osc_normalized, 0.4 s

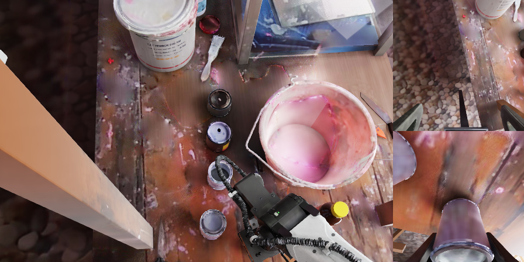R 176 -126 57, -4 -4 -100, 57 -82 1, 57. L 278 349 316, 45 -3 -89, -1 -100 2, 94. Camera 89 6 863, 36 6 -93, 16 -99 0

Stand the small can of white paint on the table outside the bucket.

[0.002, -0.001, -0.003, 0.000, 0.000, 0.000, 0.03, 0.000, 0.000, 0.000, 0.000, 0.000, 0.000, -1.00]
